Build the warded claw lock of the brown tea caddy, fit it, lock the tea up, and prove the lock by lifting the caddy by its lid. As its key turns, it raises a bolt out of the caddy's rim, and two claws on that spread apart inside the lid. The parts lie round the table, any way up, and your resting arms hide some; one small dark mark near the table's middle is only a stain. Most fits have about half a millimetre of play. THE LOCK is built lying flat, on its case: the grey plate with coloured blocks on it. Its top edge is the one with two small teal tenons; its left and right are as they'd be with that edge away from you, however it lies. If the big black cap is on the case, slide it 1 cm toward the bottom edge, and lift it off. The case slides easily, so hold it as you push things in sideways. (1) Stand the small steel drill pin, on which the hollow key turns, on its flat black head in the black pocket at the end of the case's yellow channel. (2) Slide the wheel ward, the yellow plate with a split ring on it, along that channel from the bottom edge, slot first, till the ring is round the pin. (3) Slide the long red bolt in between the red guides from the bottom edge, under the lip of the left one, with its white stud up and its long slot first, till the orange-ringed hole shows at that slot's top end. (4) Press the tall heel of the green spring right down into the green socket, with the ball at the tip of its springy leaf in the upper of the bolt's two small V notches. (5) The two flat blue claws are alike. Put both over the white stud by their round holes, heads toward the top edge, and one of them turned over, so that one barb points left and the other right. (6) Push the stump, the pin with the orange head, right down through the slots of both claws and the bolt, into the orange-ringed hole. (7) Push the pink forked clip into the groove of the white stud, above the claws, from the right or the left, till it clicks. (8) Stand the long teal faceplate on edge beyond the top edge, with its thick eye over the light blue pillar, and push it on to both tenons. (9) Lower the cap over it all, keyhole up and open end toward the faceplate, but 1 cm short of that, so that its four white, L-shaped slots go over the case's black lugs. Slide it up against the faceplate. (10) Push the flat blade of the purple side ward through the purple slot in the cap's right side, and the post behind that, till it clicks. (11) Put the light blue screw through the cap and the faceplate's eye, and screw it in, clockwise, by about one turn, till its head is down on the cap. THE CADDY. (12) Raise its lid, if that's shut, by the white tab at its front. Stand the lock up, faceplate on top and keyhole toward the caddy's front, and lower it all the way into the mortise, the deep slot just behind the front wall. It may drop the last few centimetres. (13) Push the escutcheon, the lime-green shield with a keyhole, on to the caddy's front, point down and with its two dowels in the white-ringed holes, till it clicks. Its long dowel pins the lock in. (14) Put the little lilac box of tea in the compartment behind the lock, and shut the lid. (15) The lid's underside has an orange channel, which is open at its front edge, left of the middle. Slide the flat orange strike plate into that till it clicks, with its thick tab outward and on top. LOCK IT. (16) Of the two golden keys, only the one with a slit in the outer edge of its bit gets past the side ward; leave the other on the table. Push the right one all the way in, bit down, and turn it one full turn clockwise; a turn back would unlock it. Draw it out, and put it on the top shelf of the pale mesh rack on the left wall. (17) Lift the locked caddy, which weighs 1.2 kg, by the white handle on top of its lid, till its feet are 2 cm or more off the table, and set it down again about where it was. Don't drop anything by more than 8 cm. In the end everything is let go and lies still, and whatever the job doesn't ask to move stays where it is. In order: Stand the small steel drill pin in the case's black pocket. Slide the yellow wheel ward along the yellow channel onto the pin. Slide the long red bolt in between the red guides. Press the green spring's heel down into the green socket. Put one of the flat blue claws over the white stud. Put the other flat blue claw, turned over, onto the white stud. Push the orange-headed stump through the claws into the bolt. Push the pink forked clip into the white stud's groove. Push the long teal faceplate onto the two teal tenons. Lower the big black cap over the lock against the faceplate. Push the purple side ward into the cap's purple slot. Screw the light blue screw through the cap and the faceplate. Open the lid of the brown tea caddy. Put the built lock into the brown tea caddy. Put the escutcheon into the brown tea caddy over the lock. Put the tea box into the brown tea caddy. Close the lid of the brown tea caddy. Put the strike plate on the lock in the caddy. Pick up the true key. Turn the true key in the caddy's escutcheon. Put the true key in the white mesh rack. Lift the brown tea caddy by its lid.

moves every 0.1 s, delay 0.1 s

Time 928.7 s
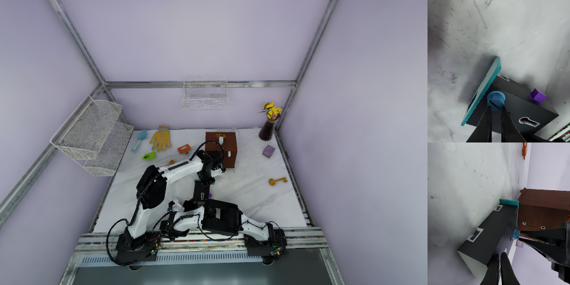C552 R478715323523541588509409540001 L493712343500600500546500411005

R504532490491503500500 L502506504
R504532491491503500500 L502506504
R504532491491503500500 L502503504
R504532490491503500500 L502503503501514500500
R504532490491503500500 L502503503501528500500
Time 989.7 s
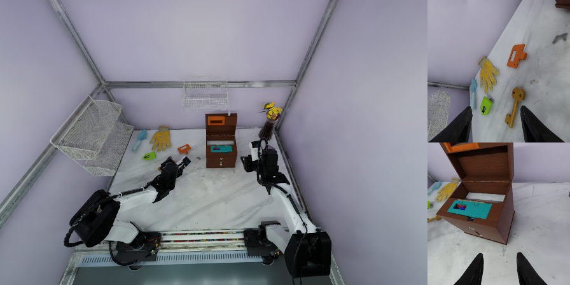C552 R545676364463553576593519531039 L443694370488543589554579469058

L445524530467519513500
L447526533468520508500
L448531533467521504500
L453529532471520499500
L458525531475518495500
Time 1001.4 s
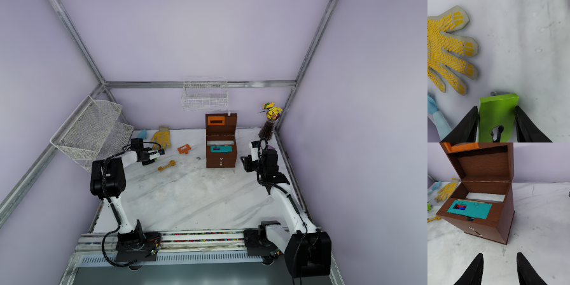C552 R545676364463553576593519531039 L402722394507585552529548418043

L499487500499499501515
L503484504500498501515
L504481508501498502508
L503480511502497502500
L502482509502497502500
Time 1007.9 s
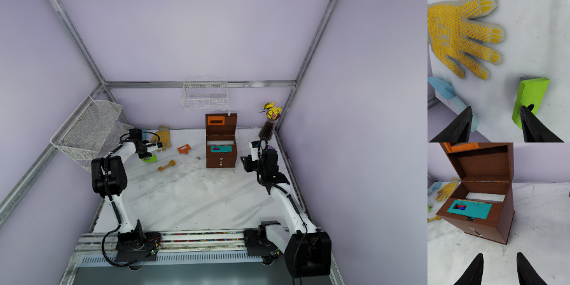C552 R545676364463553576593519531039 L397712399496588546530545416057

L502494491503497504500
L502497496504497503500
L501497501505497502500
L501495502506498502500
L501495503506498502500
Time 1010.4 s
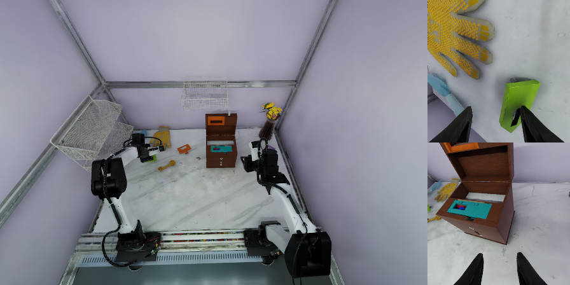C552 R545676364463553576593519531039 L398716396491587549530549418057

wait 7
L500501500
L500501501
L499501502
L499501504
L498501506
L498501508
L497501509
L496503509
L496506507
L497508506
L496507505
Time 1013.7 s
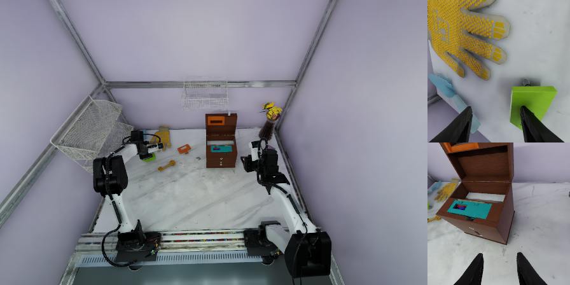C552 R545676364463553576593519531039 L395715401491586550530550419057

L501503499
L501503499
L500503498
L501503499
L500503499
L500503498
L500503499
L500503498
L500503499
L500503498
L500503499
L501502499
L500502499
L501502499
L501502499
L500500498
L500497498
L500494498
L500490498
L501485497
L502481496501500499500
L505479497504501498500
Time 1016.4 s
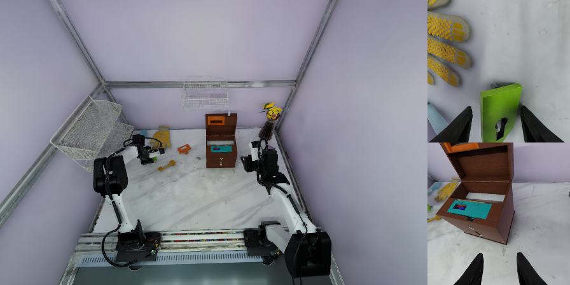C552 R545676364463553576593519531039 L399723392498592540531538413057

L510465509513501496500
L509468509513501497500
L508470509512501497500
L508472508512501498500
L507474509511500498500
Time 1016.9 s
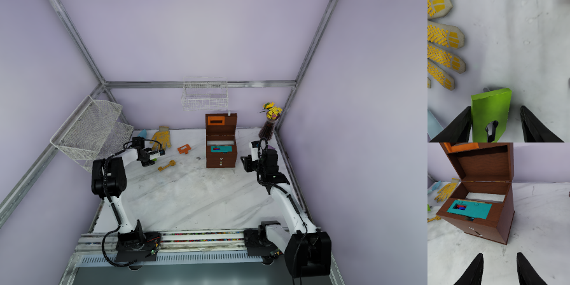C552 R545676364463553576593519531039 L401723391502590543532540414057

L505476509511500499500
L505476509510500499500
L504477509509501499500
L504479509508501499500
L504479509508500500500
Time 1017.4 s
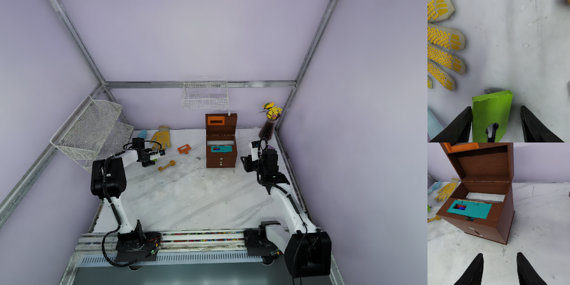C552 R545676364463553576593519531039 L402723391503589545533541415057

L504479509508500500500
L503479508508500500500
L503479508508500500500
L503479508508500500500
L503479508507500500500
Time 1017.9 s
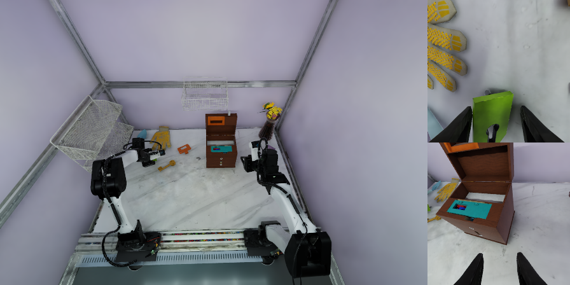C552 R545676364463553576593519531039 L402723391504589546533542415057

L503479507507500500500
L503479507507500500500
L502480507506501500500
L501484507505501500500
L500492504
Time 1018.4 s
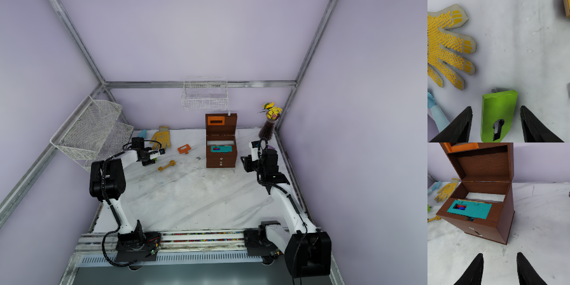C552 R545676364463553576593519531039 L403719392504587550533546417057

L500498503
L500499502
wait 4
L496499501498500501505
L493500499495500502505
L491502497489501503500
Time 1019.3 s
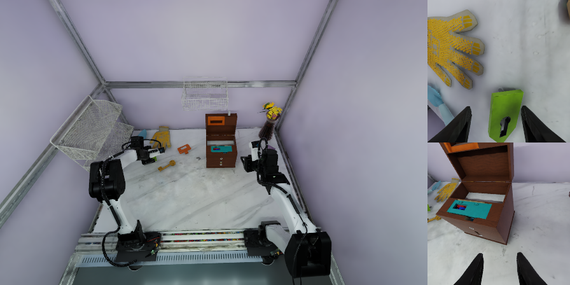C552 R545676364463553576593519531039 L403716394504586552533548418060

L489508493483502503500
L488516488479502503500
L486525481475501503500
L485529476472501503500
L484528476472501504500
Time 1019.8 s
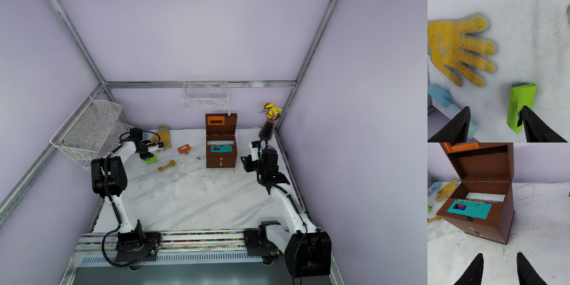C552 R545676364463553576593519531039 L400712398504591541529538412062

L484527475472501504500
L484527473472501504500
L484527471471502504500
L484527471471502503500
L486528471473502503500
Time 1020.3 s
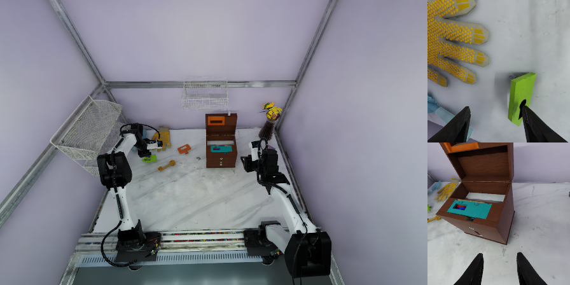C552 R545676364463553576593519531039 L397714398501597523526522406062

L487528470476501503500
L490526470479501502500
L492524474483500502500
L492523479487500501500
L492523481489500501500
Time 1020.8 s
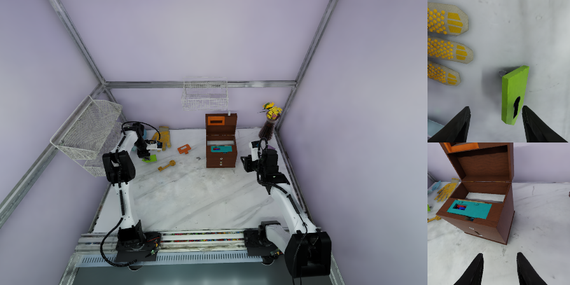C552 R545676364463553576593519531039 L395718395500600509524509403062

L493523483490500501500
L493522483491500501500
L493522483490500501500
L493522483490500501495
L493521484491499501495
L494522484491499501490
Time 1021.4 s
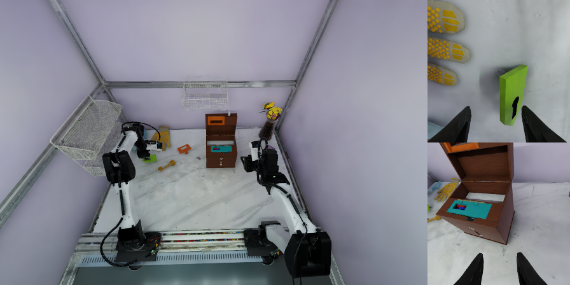C552 R545676364463553576593519531039 L395718395500600508524508403059

L495519484491499501490
L497514487493500500490
L499506492496500500490
L500500496498500500490
L501498499500500500490
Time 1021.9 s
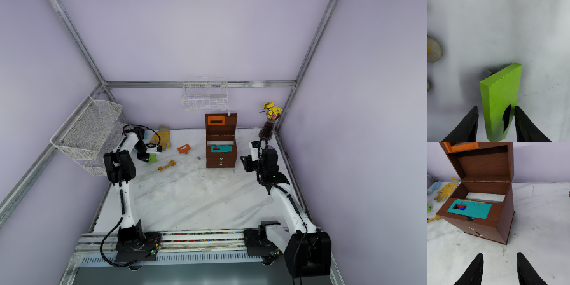C552 R545676364463553576593519531039 L393724391499600500525500403041

L501498500500500500490
L501498501501500500490
L500498503501500500490
L500498504502500500490
L500498506503500500490
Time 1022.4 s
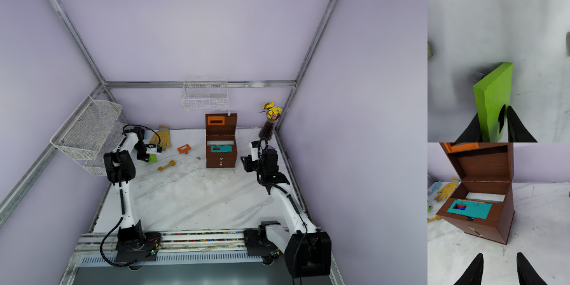C552 R545676364463553576593519531039 L393724389499600497525498403023

L500499506503500500490
L500499504502500500491
L500499502501500500493
L501499501500500500495
L501499500500500500495
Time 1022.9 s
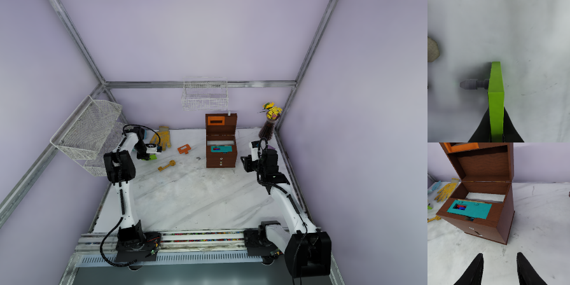C552 R545676364463553576593519531039 L393724391499600500525500403008

L501499500500500500495
L501499500500500500495
L500499500500500500505
hold
hold
hold
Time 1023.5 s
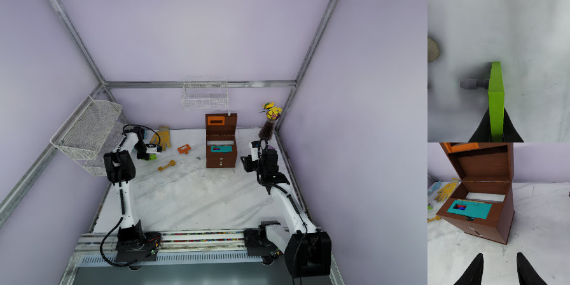C552 R545676364463553576593519531039 L393724391499600500525500403008

L503495500
L505491499
L515477494
L523464488
R491498494502501502515 L543452478503499499500
R481496488503502505515 L557443470508498498500
R460490473506504514509 L567443462512497495500
R447483464509508522500 L571447466516495493500
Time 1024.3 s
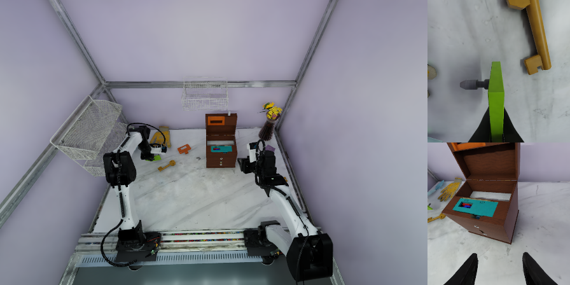C552 R537676360460551576591522534054 L409711381499600501522501403008

R441478460510510533500 L572454469517493490500
R445475464509513541500 L572458471516492488500
R454475472504515546500 L573460471514492486500
R458472477501515549500 L573460470513492484500
R463469483498514550500 L574459468511492482500
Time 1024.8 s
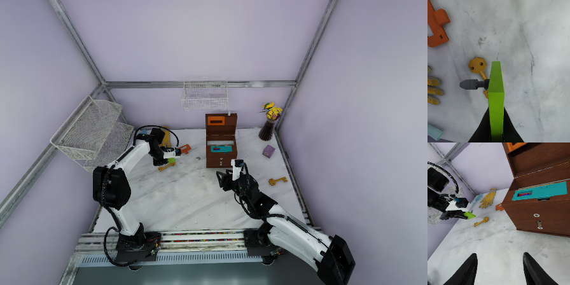C552 R508673339442527577575554537054 L439695366510598517525515404008

R464469487496512551500 L574459465509492481500
R477474504497511539500 L574459465507493479500
R487477518499510528500 L574459464505493478500
R499479522501509518500 L570462466502494478500
R500479518502506513500 L566463468501494479500
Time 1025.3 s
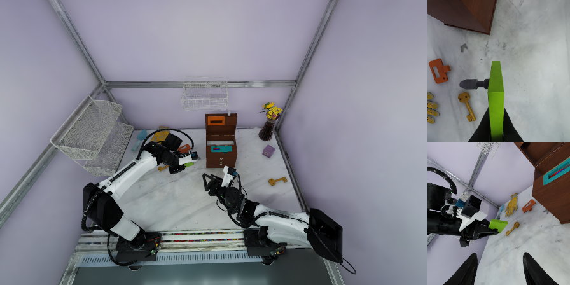C552 R496671337441512580553580528054 L469681350529593524529516406008

R500478511503504510500 L550468478500494482500
R500481507503503507500 L538469488502494485500
R501486505502502505500 L522472499503495487500
R501489505502502503500 L513476504504496490500
R501490505502502503500 L508479505504497492500
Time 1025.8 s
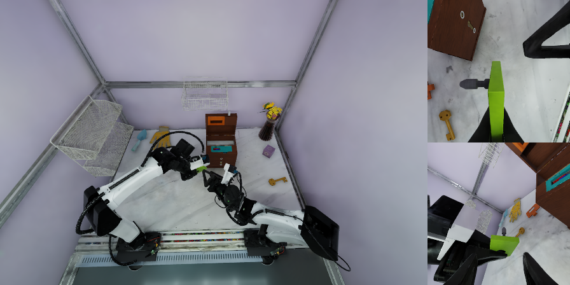C552 R495668338442507581549583528054 L482678342537590522533509406008

R501490505502502503500 L508480504505498493500
R501492504501502502500 L507480505505499493500
R501495502 L507481505505499493500
R501498501 L506482504505499494500
L505487503504500495500
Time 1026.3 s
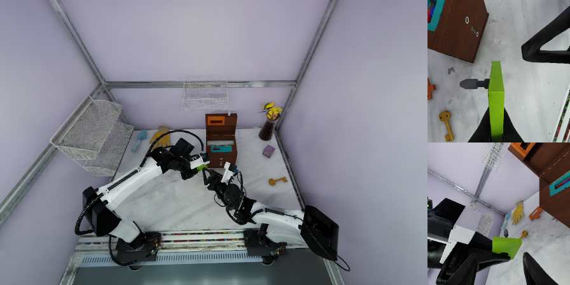C552 R495665340443504582547584528054 L483674343541588525536510407008

R501502500 L503494502502500498500
hold
L501502500
L500503500
L500503500
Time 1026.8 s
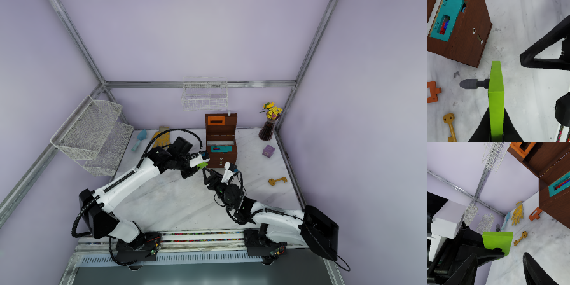C552 R495665340443504582547584528054 L484672344543586527536511407008

L500504500
L500503500
L500503500
L500503500
L500504500
L499504500
L499504500
L499502500
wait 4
R498499504500501502500
R496498508500502503500
R494497512499502504500
R492494514500502504500
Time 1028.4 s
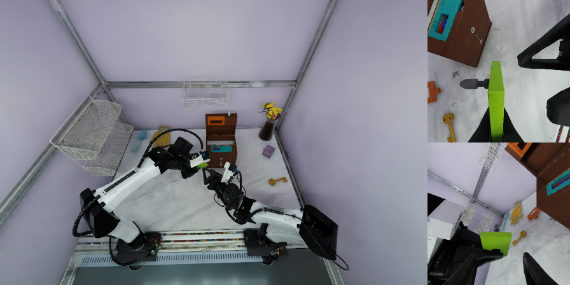C552 R495668341444507583549584526054 L484672344543586527536511407008

R493489511501501505500
R493488508502500505500
R492490507502499504500
R491491508502499504500
R491491507502499503500
